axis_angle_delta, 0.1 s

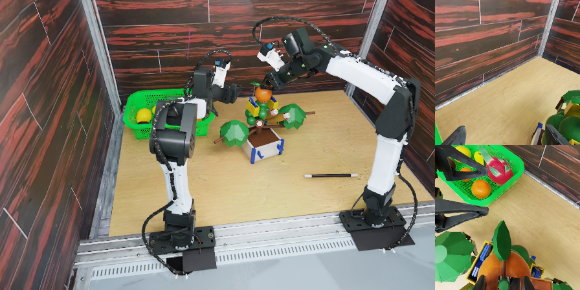R 388 -16 298, 54 48 -69, 65 -76 -2, 31. L 454 91 262, 70 -69 -20, -69 -72 8, 75. Camera -462 256 835, 72 -9 -68, -12 -99 0

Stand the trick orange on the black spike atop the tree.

right position: -0.3 -0.4 2.0; rotation: -0.48 -0.50 -0.72 0.3; gripper: 3.1
left position: 1.2 4.0 -1.9; rotation: 0.49 0.64 0.59 14.3; gripper: 7.7
